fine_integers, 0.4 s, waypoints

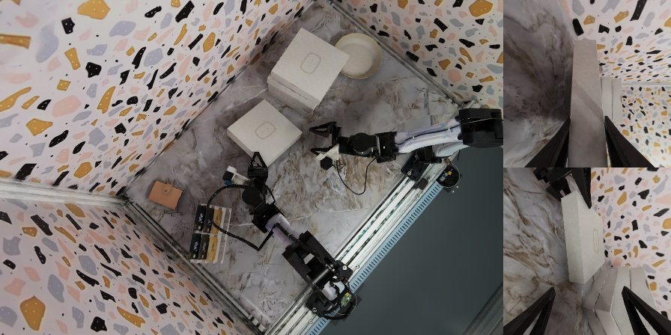R 361 -62 113, 85 34 -40, 51 -35 79, 93. L 483 107 86, 61 -75 -25, 7 -26 96, 44. Camera 367 282 1164, 10 -13 -99, -79 -62 0
36124,-6154,11301,18017,15343,14720,9251,48297,10747,8568,17782,5252,5521,4415

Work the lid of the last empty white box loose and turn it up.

35890,-5984,12312,14793,17020,11165,9400,47147,10893,9897,16829,6725,5214,4098
